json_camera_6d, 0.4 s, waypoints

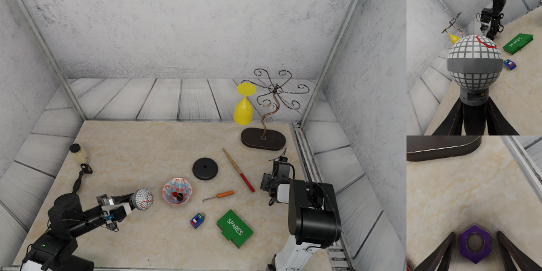R 308 201 994, 21 5 98, 95 24 -22, 72. L -227 207 739, 75 -26 60, 33 94 0, 31. Camera 895, -1 -66 -75
{"right": {"position": [0.308, 0.201, 0.994], "rotation": [0.244, -0.970, -0.005, 0.946, 0.239, -0.220], "gripper": 0.072}, "left": {"position": [-0.227, 0.207, 0.739], "rotation": [0.568, -0.204, -0.797, 0.333, 0.943, -0.003], "gripper": 0.031}}

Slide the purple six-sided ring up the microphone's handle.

{"right": {"position": [0.307, 0.204, 0.995], "rotation": [0.247, -0.969, 0.007, 0.946, 0.240, -0.217], "gripper": 0.031}, "left": {"position": [-0.227, 0.207, 0.739], "rotation": [0.568, -0.203, -0.798, 0.332, 0.943, -0.004], "gripper": 0.017}}
